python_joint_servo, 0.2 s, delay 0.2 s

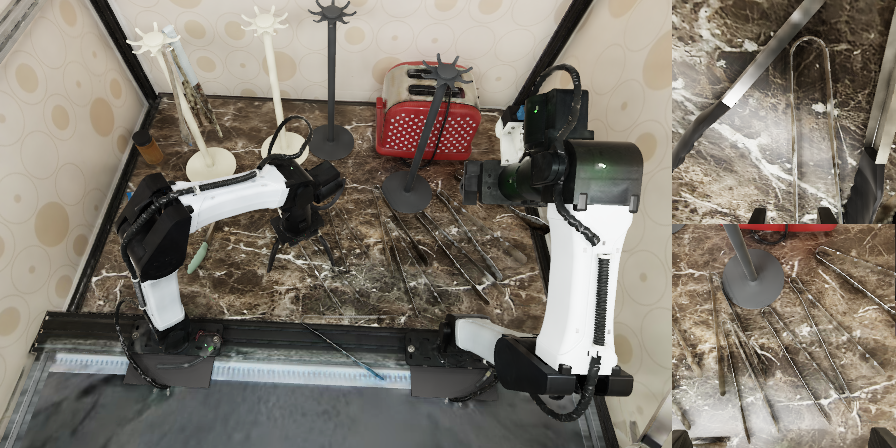R joints 1 68 102 -94 1 0, 212 -303 340, 49 1 -87, 2 -100 0, 91. L joints -49 107 81 -64 -2 -80, 228 47 74, 2 2 -100, 52 -86 -1, 24. Camera -158 -40 862, 48 0 -88, 4 -100 2
right.servo_j([0.020, 1.189, 1.784, -1.646, 0.011, 0.003])
right.gripper.move(0.091)
left.servo_j([-0.864, 1.871, 1.412, -1.108, -0.030, -1.403])
left.gripper.move(0.024)

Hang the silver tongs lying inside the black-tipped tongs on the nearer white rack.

left.servo_j([-0.863, 1.920, 1.338, -0.971, -0.030, -1.451])
left.gripper.move(0.019)
